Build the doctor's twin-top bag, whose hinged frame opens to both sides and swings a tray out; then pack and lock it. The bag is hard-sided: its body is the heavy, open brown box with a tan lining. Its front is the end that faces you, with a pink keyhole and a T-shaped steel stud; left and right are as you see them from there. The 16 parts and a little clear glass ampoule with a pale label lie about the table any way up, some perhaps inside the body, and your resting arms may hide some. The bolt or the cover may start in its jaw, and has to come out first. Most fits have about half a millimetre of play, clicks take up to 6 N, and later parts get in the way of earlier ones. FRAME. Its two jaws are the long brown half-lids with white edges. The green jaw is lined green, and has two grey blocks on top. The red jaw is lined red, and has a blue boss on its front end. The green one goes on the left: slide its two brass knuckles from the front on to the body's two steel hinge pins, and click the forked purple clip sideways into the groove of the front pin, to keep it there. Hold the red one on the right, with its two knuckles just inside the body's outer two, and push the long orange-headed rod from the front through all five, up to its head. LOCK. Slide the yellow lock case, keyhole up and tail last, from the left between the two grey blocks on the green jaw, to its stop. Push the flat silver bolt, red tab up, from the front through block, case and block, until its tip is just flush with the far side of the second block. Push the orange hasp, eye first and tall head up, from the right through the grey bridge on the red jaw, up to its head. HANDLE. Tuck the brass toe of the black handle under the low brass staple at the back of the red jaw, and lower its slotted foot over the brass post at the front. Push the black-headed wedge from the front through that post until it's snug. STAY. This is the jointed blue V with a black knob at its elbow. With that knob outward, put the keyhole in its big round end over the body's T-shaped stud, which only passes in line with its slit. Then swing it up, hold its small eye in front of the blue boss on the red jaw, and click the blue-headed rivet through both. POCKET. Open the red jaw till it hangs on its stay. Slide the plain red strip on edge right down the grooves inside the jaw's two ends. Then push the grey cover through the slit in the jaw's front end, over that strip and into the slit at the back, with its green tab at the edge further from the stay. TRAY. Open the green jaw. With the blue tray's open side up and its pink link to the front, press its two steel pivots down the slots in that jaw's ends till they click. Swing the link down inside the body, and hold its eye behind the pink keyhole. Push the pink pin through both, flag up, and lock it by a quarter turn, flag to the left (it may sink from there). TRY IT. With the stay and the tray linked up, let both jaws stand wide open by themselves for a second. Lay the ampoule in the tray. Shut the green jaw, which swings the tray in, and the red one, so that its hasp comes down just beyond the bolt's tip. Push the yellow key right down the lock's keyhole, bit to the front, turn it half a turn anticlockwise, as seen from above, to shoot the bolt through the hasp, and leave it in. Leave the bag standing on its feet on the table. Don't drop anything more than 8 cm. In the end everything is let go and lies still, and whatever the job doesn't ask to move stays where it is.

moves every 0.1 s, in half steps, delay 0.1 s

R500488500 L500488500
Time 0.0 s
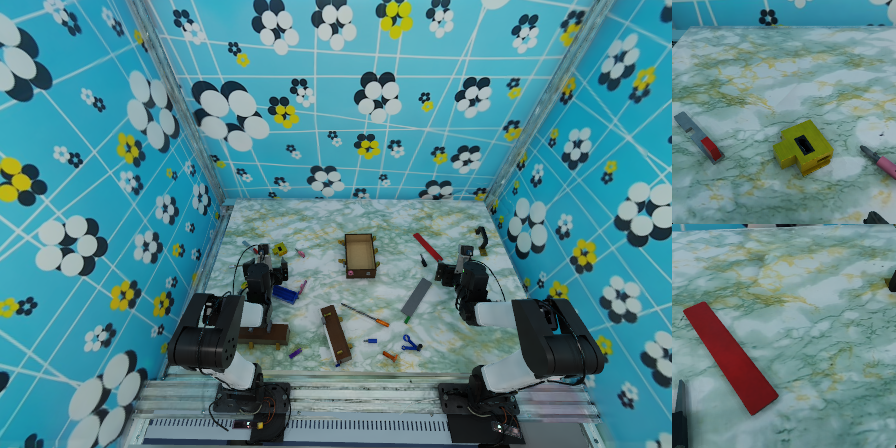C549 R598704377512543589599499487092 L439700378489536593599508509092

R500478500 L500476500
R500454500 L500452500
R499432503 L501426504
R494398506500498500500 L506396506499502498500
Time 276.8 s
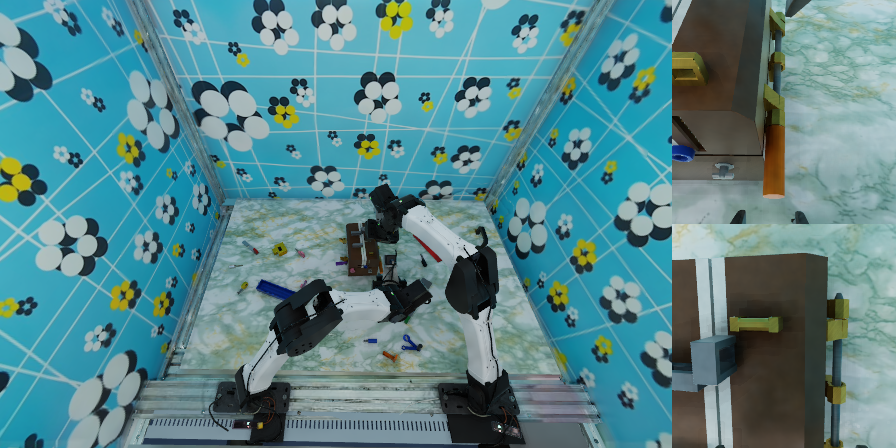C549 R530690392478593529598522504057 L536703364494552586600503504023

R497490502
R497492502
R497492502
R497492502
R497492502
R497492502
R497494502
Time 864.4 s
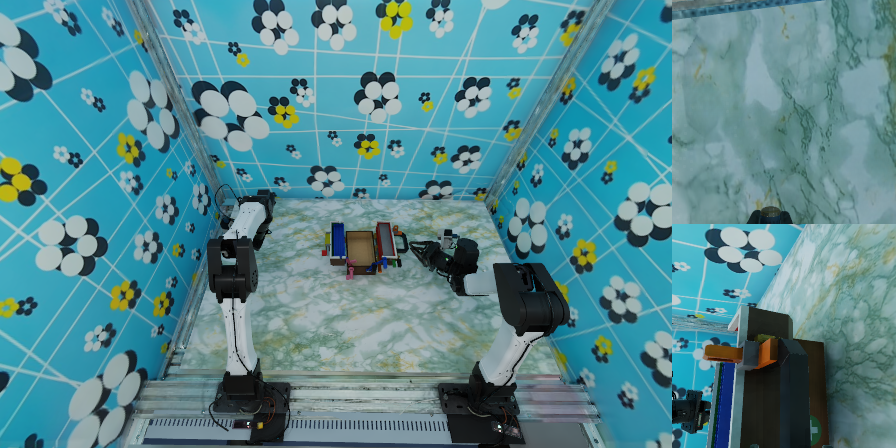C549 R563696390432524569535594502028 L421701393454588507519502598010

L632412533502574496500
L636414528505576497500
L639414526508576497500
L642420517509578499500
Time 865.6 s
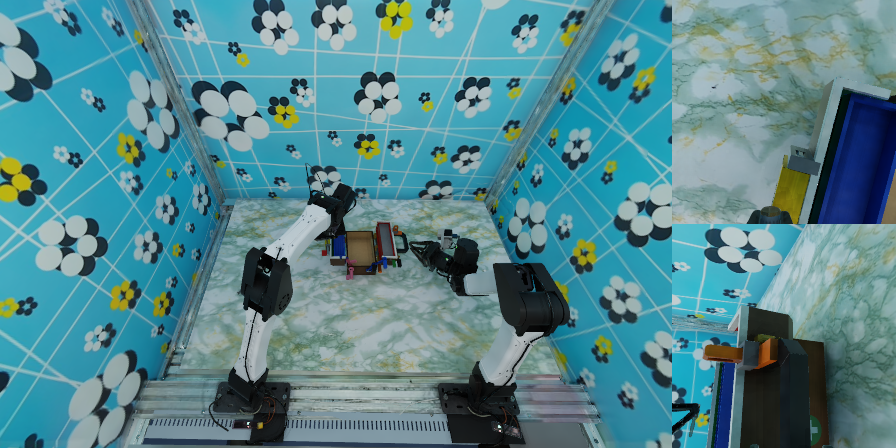C549 R563696390432524569535594502028 L490685393487590542598505521010

L562476500517536493500
L538478506517524493500
L526476514518514491500
L519470518519508490500
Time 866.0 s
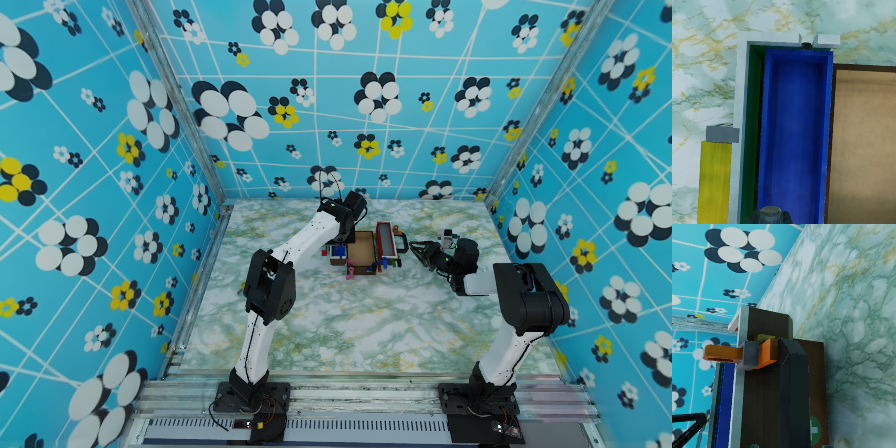C549 R563696390432523569535594502028 L497689390492590543600506505010

L517470518518506488500
L514464515517506489500
L514456515517504489500
L513452516517504489500
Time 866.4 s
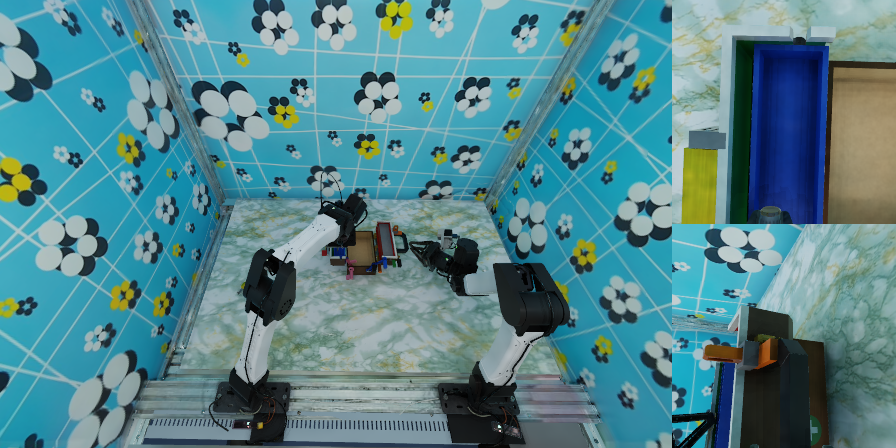C549 R563696390432523569535594502028 L498691391493590544600506503010

L513454516517504489500
L512454514517504489500
L512454514515504490500
L510454512515504490500
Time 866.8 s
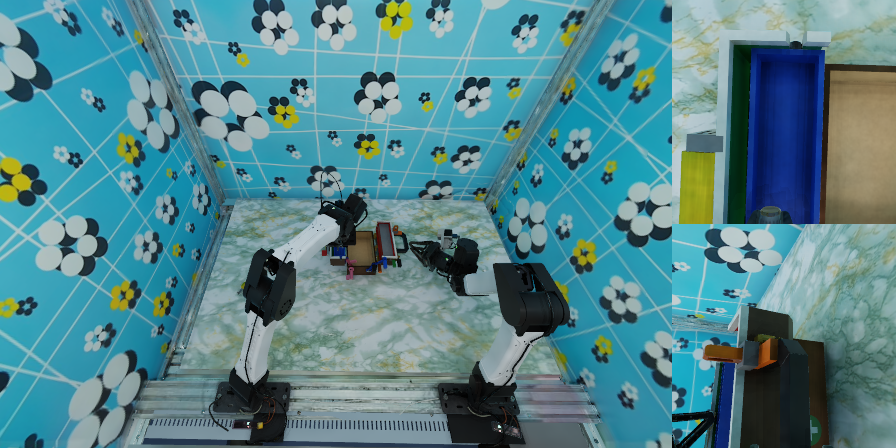C549 R563696390432523569535594502028 L498691391494589544600505503010

L510456512515504490500
L510456512515504490500
L510456512515504490500
L510456512515504490500
L510456512515504490500
L508460512514502493500
L507474510509502496500
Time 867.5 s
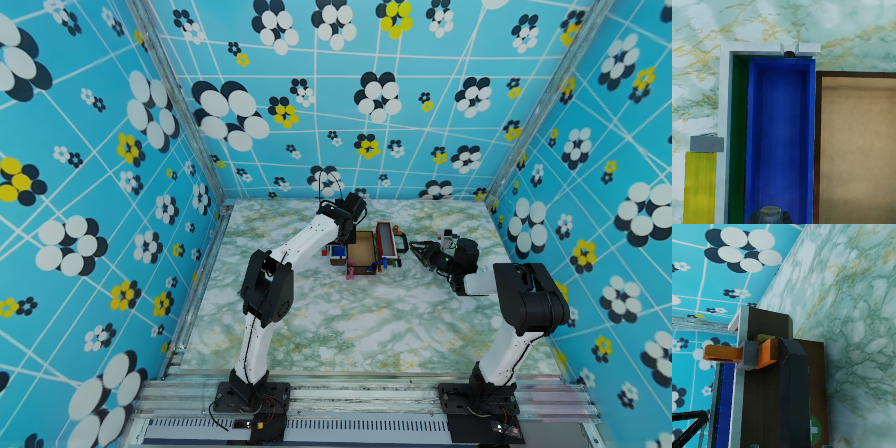C549 R563696390432523569535594502028 L499686392498587549600502502010

L503492505
L502504503
L501506502
L501506502
